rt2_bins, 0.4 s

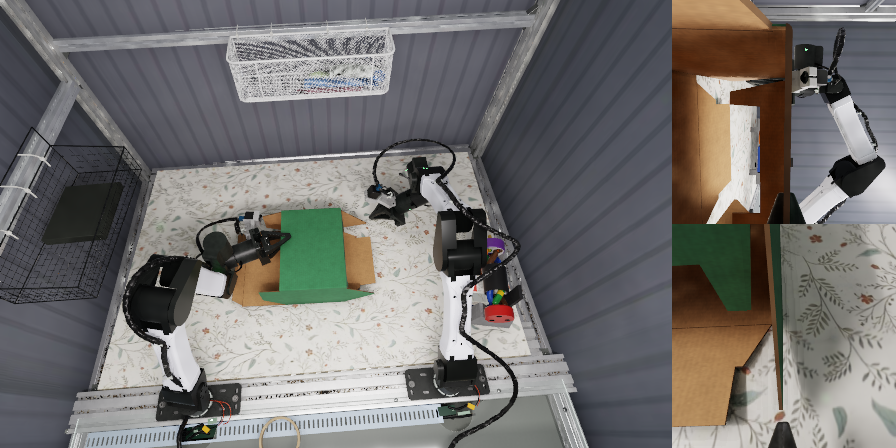R 461 -176 58, 2 77 -64, 100 -5 -3, 0. L 376 75 123, 33 -95 -1, 0 -1 100, 2. Camera -87 -37 962, 51 -2 -86, -7 -100 -1

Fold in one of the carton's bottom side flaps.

0 129 151 117 133 131 124 255 128 128 128 128 128 128 255
